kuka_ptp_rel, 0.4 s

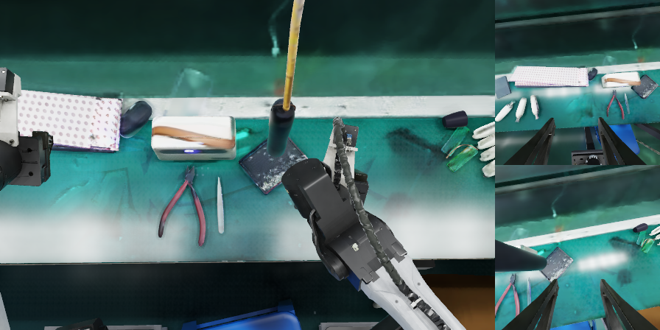R joints 36 67 53 -42 29 38, 286 -147 179, 68 -10 -72, -19 -98 -3, 59. L joints 13 76 96 -76 8 15, 297 294 313, 56 -1 -83, -7 -100 -3, 59. Camera 60 -12 1054, 26 0 -97, -1 -100 0

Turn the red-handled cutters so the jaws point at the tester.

R: PTP_REL {A1 -10.77, A2 4.71, A3 9.35, A4 -4.25, A5 -7.55, A6 -9.06}
R: GRIP(59.7)
L: GRIP(59.8)
